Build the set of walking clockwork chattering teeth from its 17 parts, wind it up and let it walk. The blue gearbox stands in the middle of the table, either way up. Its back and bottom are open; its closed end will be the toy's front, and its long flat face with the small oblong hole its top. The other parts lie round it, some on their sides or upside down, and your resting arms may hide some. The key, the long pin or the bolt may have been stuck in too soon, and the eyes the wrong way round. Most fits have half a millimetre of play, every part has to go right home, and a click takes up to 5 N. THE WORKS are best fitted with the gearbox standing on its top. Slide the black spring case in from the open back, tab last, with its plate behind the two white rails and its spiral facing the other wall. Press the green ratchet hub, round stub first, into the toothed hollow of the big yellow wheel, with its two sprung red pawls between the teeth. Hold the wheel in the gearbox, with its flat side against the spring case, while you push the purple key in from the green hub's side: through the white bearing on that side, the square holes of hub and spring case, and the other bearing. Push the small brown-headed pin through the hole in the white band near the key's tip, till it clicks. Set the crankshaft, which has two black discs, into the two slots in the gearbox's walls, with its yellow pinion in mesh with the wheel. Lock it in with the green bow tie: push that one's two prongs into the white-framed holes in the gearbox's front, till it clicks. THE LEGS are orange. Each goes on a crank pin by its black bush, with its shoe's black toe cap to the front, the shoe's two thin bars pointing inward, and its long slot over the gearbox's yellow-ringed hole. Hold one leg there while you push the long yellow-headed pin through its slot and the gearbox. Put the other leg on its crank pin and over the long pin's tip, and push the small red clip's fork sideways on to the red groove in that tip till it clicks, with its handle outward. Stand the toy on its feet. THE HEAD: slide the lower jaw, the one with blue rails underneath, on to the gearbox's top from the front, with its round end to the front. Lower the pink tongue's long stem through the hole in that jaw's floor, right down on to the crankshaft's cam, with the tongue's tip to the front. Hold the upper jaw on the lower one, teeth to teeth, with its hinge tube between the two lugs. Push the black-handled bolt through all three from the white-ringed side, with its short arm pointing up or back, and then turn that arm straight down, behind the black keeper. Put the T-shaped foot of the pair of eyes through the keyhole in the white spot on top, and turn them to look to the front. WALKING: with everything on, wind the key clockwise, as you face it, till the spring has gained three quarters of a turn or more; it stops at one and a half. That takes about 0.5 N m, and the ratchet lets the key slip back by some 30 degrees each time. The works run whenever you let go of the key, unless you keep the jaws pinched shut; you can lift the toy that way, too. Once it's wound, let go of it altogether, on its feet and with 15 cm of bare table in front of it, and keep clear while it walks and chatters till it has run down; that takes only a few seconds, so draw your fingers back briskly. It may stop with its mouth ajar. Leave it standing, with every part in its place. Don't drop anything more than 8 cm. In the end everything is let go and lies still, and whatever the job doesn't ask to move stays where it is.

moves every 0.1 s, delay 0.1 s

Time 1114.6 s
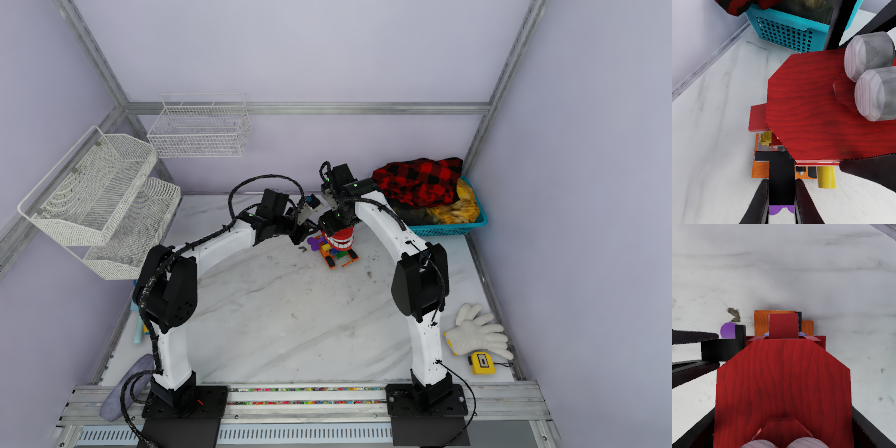C552 R502685389481592533585499552080 L486688390566563541552502414017

L502497499
L502497500
R503499500500501499490 L502497500501501500490
R506499502501502498490 L501497500501500501490
R509499503501503497490 L501498500501500502490
R511499505501504497490
R513499506502504496490 L500499501501500503490
R512499507502504496490
